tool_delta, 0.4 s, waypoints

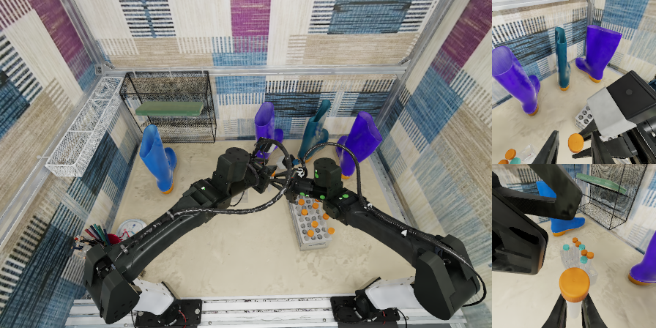R 81 647 452, -83 30 46, 49 0 87, 15. L 64 564 445, 65 35 67, 72 0 -70, 30. Camera 889, -1 78 62, 100 1 0

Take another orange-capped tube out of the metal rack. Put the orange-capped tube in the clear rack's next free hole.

R501500500500501500496 L464500525500481500501
